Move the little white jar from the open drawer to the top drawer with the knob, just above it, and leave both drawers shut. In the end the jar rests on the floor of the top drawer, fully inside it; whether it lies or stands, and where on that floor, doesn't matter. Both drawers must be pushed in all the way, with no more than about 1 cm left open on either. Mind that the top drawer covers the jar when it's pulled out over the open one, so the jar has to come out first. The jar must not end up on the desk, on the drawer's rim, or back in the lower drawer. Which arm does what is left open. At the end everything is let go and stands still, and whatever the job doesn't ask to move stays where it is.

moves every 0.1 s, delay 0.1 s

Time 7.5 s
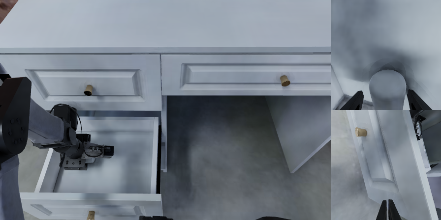C553 R481648286460565564527442577004 L427679343498597526498526403065

L499502497499497499500
L499502497
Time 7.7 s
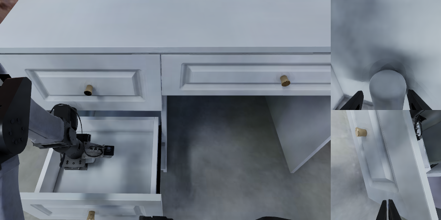C553 R481648286460565564527442577004 L427679343498597526499526403065

L499502497
L500501497
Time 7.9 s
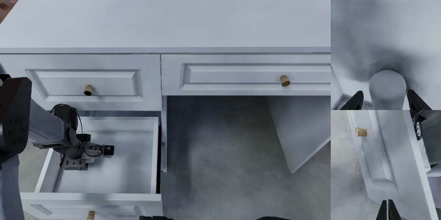C553 R481648286460565564527442577004 L427680343498597526500526403065

L500501498
L499501498
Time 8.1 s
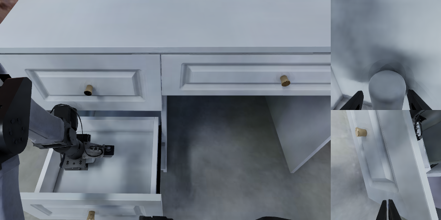C553 R481648286460565564527442577004 L427680342498597526501526403065

L500501498
hold
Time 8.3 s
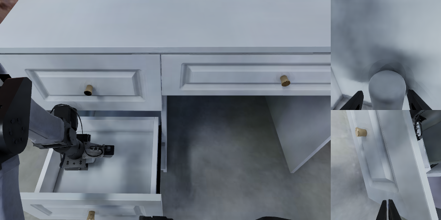C553 R481648286460565564527442577004 L427680342498597526501526403065

L500500499500500500460
L500500499500500500460
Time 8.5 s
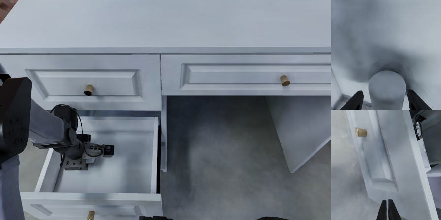C553 R481648286460565564527442577004 L427680342498597526501526403055

L500500499500500500460
L500500499500500500461
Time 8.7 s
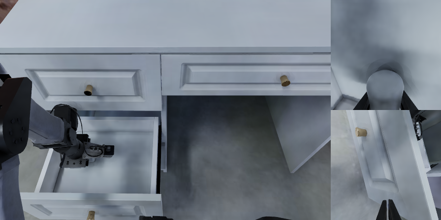C553 R481648286460565564527442577004 L427680342498597526501526403040

L500500498500500500461
L500500498500500500461
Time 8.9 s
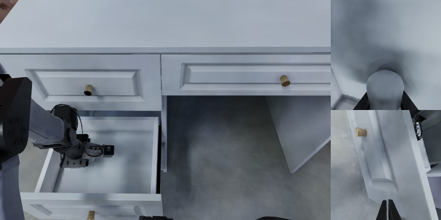C553 R481648286460565564527442577004 L427680342498597526501526403040

L501493497
L501485496
L502468494501500500490
L503451494502500500490
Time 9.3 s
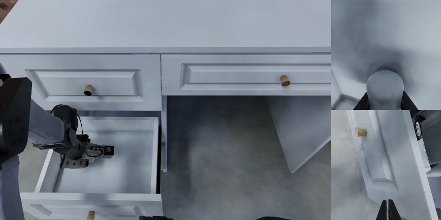C553 R481648286460565564527442577004 L427680341498597525501525403040

L505429498505501500490
L506417502506501501490
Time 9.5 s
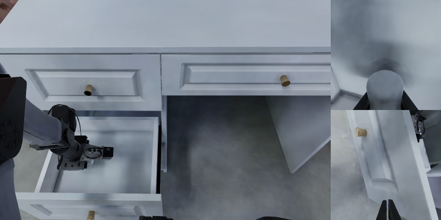C553 R481648286460565564527442577004 L428674339498597525501525403040

L510414499505501500490
L514419494502501500490
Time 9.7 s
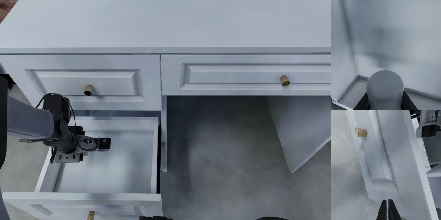C553 R481648286460565564527442577004 L428661341497595530501531405040

L516423489500501499490
L515422491500501499490
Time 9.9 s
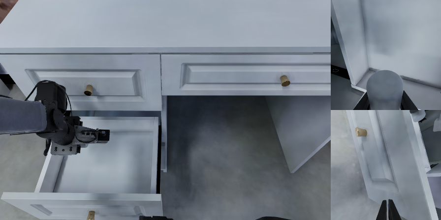C553 R481648286460565564527442577004 L430650341497595532500532405040

L515417495
L515413497502500500490
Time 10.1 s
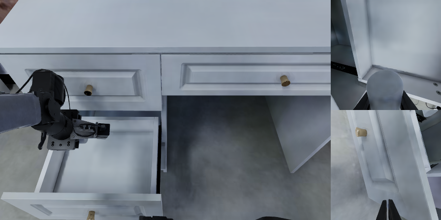C553 R481648286460565564527442577004 L432639340498595532499532405040

L517413495502500500490
L517416492501500500490
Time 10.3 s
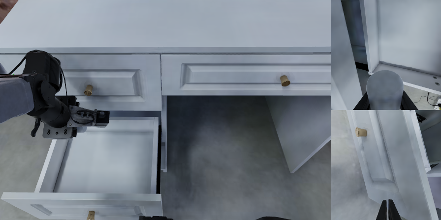C553 R481648286459565564527442577004 L434627342498594535499535406040

L516417490501500500490
L515416489
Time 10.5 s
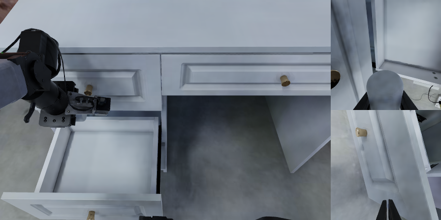C553 R481648286459565564527442577004 L437615343499593536498536407040

L515416487501500500490
L515415485
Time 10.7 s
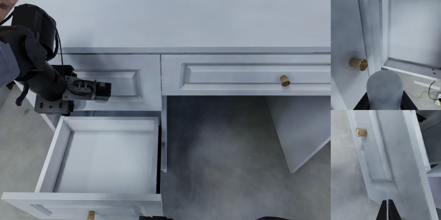C553 R481648286459566564527442577004 L440604344499593537498537407040

L513423483501499501490
L511431481
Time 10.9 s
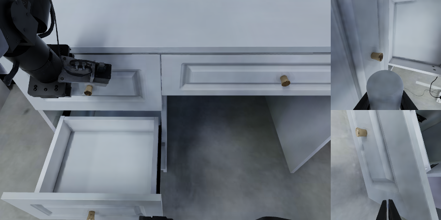C553 R481648286459566564527442577004 L442591344499592540498540408040

L507452481
L504468483496499500490
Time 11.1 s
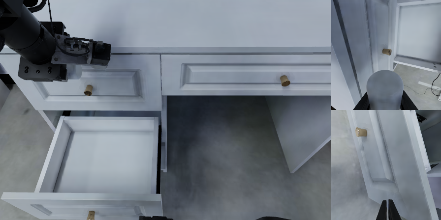C553 R481648286459566564527442577004 L444579343499590543498543410040

L502486486495499500490
L501494489495500501490
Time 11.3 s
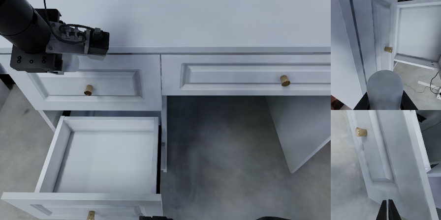C553 R481648286460566564527442577004 L444575342499591542498542409040

L501495492
L501493495
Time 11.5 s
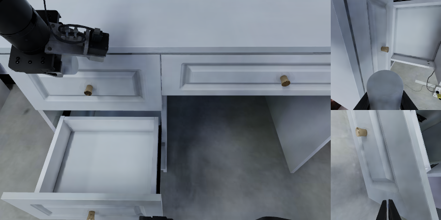C553 R481648286460566564527442577004 L444575340499592539498539408040

L501492496
L501491497
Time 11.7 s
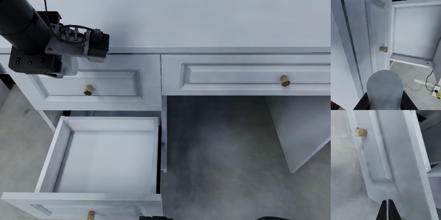C553 R481648286460566564527442577004 L444575340498593538498538407040

L501492498
L501494498
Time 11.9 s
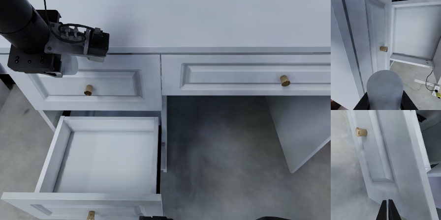C553 R481648286460566564527442577004 L445574340498592538498538407040

L500496499
L500497499
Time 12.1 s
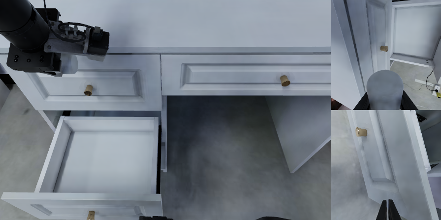C553 R481648286460566564527442577004 L445574340498592538498538408040

L500497500
L500498500
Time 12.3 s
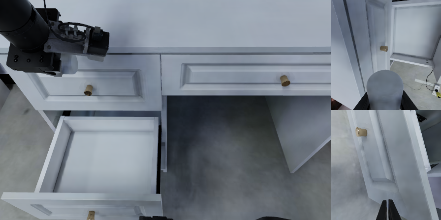C553 R481648286460566564527442577004 L445574340498592538498538408040

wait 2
R500500508
R500500515
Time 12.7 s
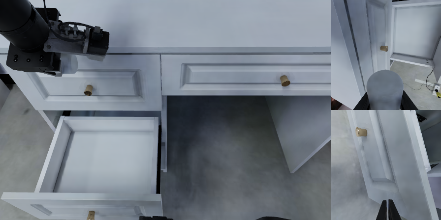C553 R481648286459566564527442577004 L445573340498592538498538408040

R499500525
R498498532
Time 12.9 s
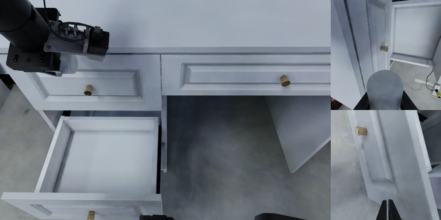C553 R481649287460567563526442577004 L445573340498592538498538408040

R495496539504497501500
R492494543508493502500
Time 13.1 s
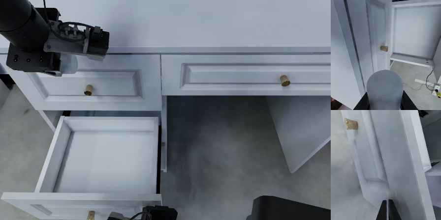C553 R482650292462568562526443578004 L445573340498592538498538408040

R492490538509494503500
R492484547513496504500
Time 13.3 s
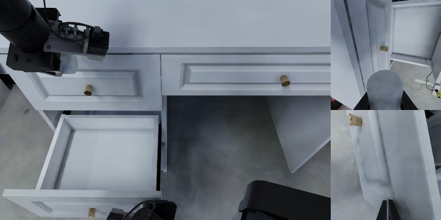C553 R483653295460570559520444580004 L445573340498592538498538408040

R491480553515496505500
R490480557515495505500
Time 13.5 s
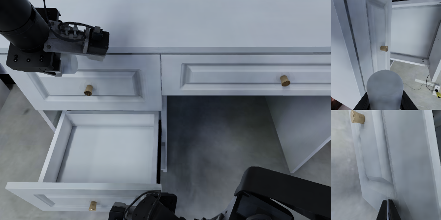C553 R483654299459569559517442580004 L445573340498592538498538408040

R490478562517495505500
R490476565518495505500
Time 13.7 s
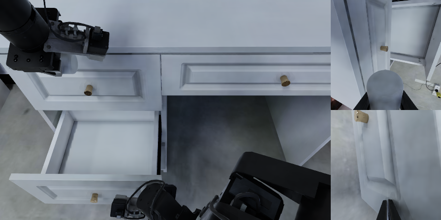C553 R483654306458568559514440579004 L445573340498592538498538408040

R490475563518495505500
R490475563519494505500
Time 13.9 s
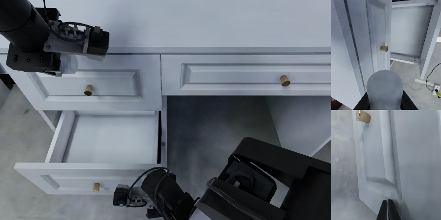C553 R483655313457566561511437577004 L445573340498592538498538408040

R491474562519493505500
R491474561519493505500
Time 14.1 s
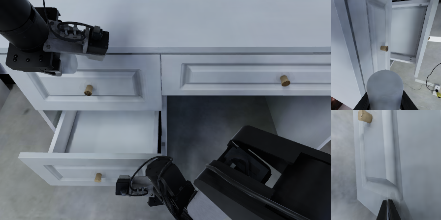C553 R483655320455564562508434575004 L445573340498592539498539408040

R491473562519493505500
R491473563519493505500
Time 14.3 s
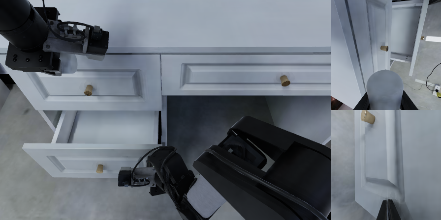C553 R483655327453562562504431572004 L445573339498592539498539408040

R492473561519493505500
R493472562520493504500
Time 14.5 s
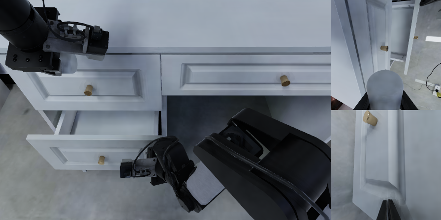C553 R482656334451560563501428570004 L445573339498592539498539408040

R494472562520493504500
R495472550517494504500
